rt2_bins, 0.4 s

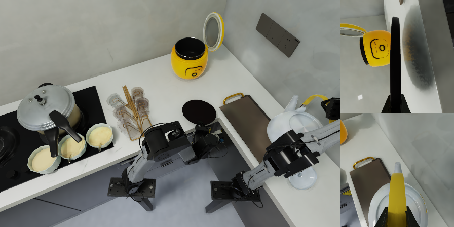R 239 -500 341, 76 -2 -65, -4 -100 -1, 20. L 309 -83 60, 98 -4 -21, -20 10 -97, 10. Camera -177 40 900, 54 3 -84, 4 -100 -1

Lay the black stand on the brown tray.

0 128 128 128 128 128 128 255 157 73 140 131 134 47 255
